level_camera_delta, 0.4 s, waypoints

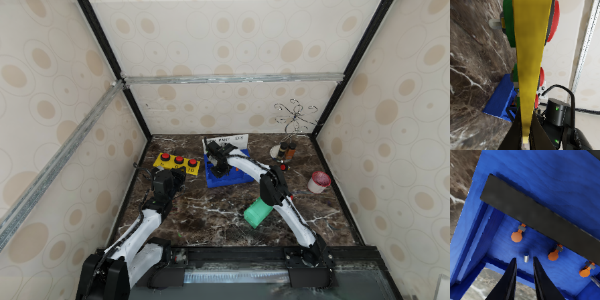R -37 824 528, -14 97 18, 78 0 63, 24. L -202 686 467, 17 34 93, 27 -92 28, 8. Camera 883, -1 76 65, 100 1 0

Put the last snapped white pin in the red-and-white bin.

R504509501499502499501 L500500500500500500492
